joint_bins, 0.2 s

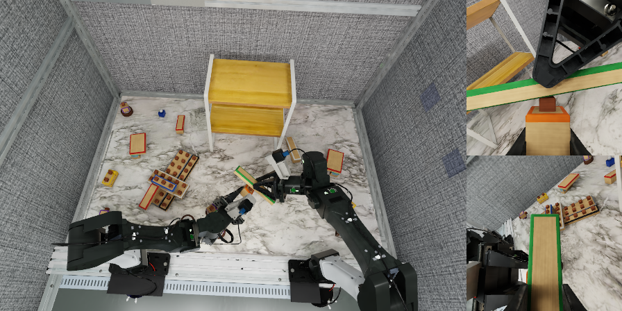R joints 18 65 43 -17 -57 0, 228 -80 220, 14 93 -35, 79 -32 -53, 31. L joints -73 83 30 42 -37 19, 208 -37 182, 80 -58 -15, -58 -69 -44, 31. Camera -91 0 981, 48 0 -88, 4 -100 2

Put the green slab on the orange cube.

128 128 128 128 128 128 0 128 128 128 127 128 128 0
